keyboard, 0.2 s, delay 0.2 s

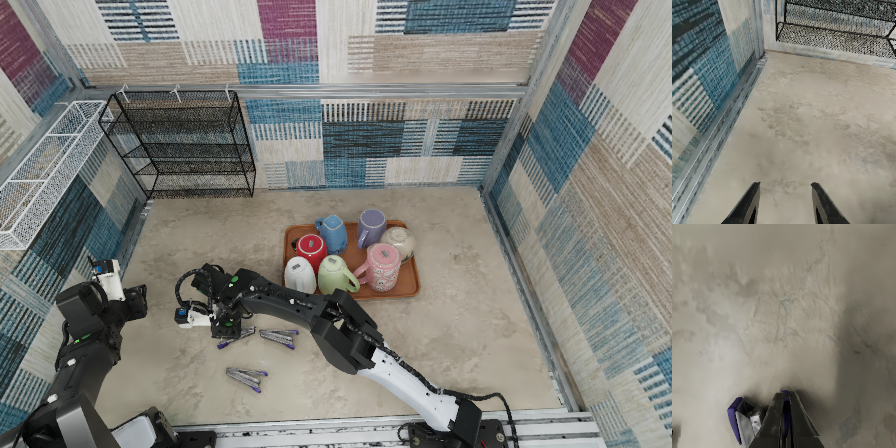R -306 868 367, -45 89 -5, -13 0 99, 6. L -494 756 423, -14 53 83, 98 -6 21, 40. Camera 883, -1 77 64, 100 2 0

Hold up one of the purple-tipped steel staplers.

R> d1 x6 L> x1
